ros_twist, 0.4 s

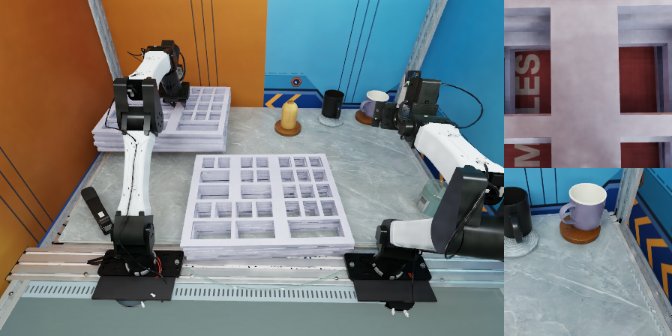R 334 -369 241, 89 -23 -39, -23 -97 4, 93. L 572 305 125, 44 1 -90, -1 -100 -1, 34. Camera -385 33 676, 74 0 -67, 1 -100 1

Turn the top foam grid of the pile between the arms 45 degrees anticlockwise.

right_twist: {linear: {x: 0.000, y: 0.000, z: 0.000}, angular: {x: 0.00, y: 0.00, z: 0.00}}
right_gripper: {position: 0.093}
left_twist: {linear: {x: -0.013, y: 0.000, z: -0.003}, angular: {x: 0.00, y: 0.01, z: 0.00}}
left_gripper: {position: 0.060}
